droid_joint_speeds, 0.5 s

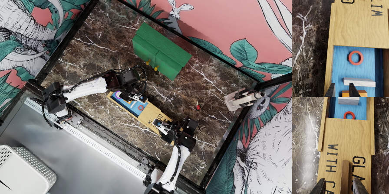R joints 2 80 58 -66 -38 -88, 228 -194 138, 0 60 -80, 100 -1 0, 35. L joints -36 105 79 -43 26 49, 288 -1 111, -3 -55 -84, -100 1 3, 19. Camera 203 -116 1229, 10 7 -99, 53 -85 0

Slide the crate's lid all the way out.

[-0.01, 0.02, -0.11, 0.14, 0.00, 0.02, 0.61, 0.64, -0.01, -0.08, -0.30, 0.35, 0.71, 0.68]
